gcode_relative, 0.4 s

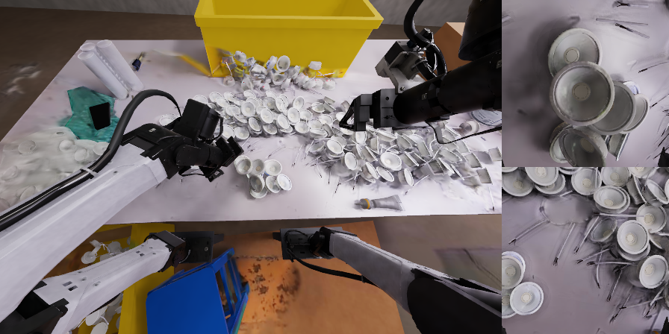R 272 -271 308, 46 1 -89, 3 -100 0, 92. L 259 54 141, 28 -40 -87, 48 -73 49, 92. Camera 52 -1 557, 41 -2 -91, -3 -100 1

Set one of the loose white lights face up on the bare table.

T2 G91 G1 X5.4 Y-7.7 Z-15.6 A0.6 B1.5 C-0.6 S91.8
